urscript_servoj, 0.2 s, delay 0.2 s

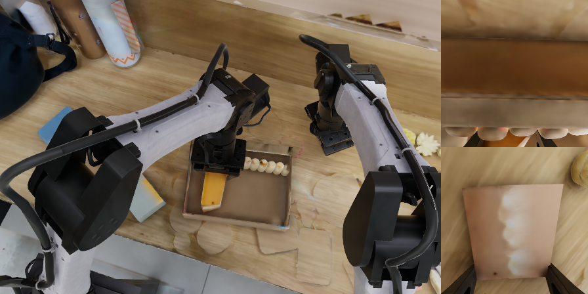R joints 16 140 117 -65 12 71, 476 -143 15, 11 -17 -98, -82 -57 1, 72. L joints -27 123 92 -71 7 -36, 310 64 34, -22 -3 -98, 18 -98 -1, 43. Camera 110 -4 704, 36 11 -93, 29 -96 0
servoj([0.2732, 2.4443, 2.0479, -1.1278, 0.2106, 1.2377]) # right
rq_move(55) # right
servoj([-0.4672, 2.1401, 1.6126, -1.2328, 0.1294, -0.6324]) # left
rq_move(136) # left

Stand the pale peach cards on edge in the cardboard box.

servoj([0.2728, 2.4520, 2.0550, -1.1359, 0.2079, 1.2351]) # right
rq_move(169) # right
servoj([-0.4693, 2.1619, 1.6231, -1.2324, 0.1336, -0.6338]) # left
rq_move(84) # left
